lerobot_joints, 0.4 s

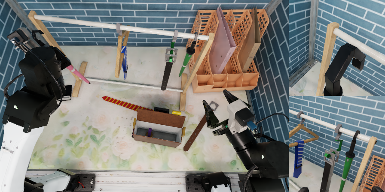R joints 10 39 60 -18 -17 -11, 242 -216 453, 90 44 5, 42 -88 21, 61. L joints -19 84 107 -43 -43 -28, 393 287 471, 88 42 -25, 47 -85 23, 13. Camera 53 -17 922, 38 0 -92, 1 -100 0
{"right_j1.pos": 9.6, "right_j2.pos": 39.0, "right_j3.pos": 59.6, "right_j4.pos": -18.1, "right_j5.pos": -17.3, "right_j6.pos": -10.8, "right_grip.pos": 67, "left_j1.pos": -19.1, "left_j2.pos": 84.4, "left_j3.pos": 106.9, "left_j4.pos": -43.2, "left_j5.pos": -43.1, "left_j6.pos": -28.1, "left_grip.pos": 14}

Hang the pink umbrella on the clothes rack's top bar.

{"right_j1.pos": 2.3, "right_j2.pos": 44.6, "right_j3.pos": 51.6, "right_j4.pos": -5.4, "right_j5.pos": -24.1, "right_j6.pos": -7.1, "right_grip.pos": 68, "left_j1.pos": -14.0, "left_j2.pos": 93.1, "left_j3.pos": 101.2, "left_j4.pos": -22.9, "left_j5.pos": -52.0, "left_j6.pos": -9.6, "left_grip.pos": 0}
